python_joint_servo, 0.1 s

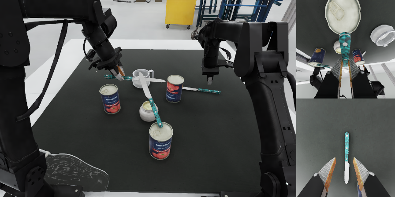R joints 8 144 132 -72 13 106, 511 -266 78, 12 -21 -97, -97 16 -16, 42. L joints -16 109 97 -68 22 -101, 368 118 178, 4 -39 -92, 99 -9 9, 12. Camera -123 -1 491, 76 3 -65, 4 -100 0
right.servo_j([0.136, 2.517, 2.307, -1.255, 0.222, 1.844])
right.gripper.move(0.042)
left.servo_j([-0.277, 1.908, 1.694, -1.181, 0.381, -1.768])
left.gripper.move(0.012)

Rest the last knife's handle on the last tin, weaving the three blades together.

right.servo_j([0.132, 2.529, 2.312, -1.269, 0.227, 1.843])
left.gripper.move(0.000)
